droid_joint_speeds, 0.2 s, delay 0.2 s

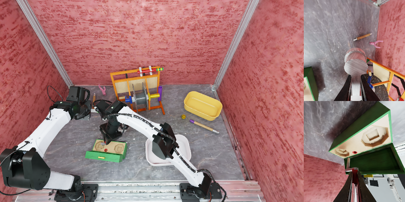R joints 57 140 142 -81 -29 105, 206 167 137, -32 39 -86, -71 -70 -5, 11. L joints -7 82 70 -44 -9 -92, 371 289 188, 56 9 -83, 83 -6 55, 18. Camera -131 -60 883, 63 -1 -77, -1 -100 0

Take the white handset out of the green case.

[0.00, -0.04, -0.07, 0.05, 0.00, -0.01, 1.00, 0.02, 0.01, 0.01, -0.05, 0.01, 0.01, 0.97]
